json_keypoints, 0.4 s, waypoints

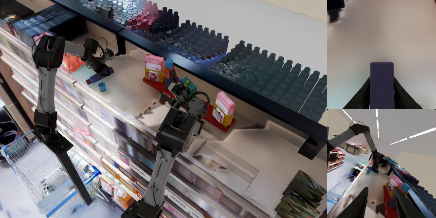R 423 -34 246, -2 99 12, 90 -4 44, 55. L 470 455 33, 50 -8 -87, -15 -99 0, 41. Camera -190 -532 1023, 50 42 -75, 64 -77 0
{"right": {"points": [424.9, -152.7, 231.4, 389.1, -32.1, 229.5, 456.6, -35.1, 262.7]}, "left": {"points": [410.4, 464.4, 136.8, 465.4, 425.2, 33.0, 474.4, 485.2, 32.9]}}

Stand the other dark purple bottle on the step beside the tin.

{"right": {"points": [408.9, -144.8, 228.0, 386.4, -21.2, 225.3, 451.0, -31.3, 261.9]}, "left": {"points": [412.0, 465.5, 159.7, 470.6, 446.4, 56.2, 473.6, 466.2, 56.2]}}
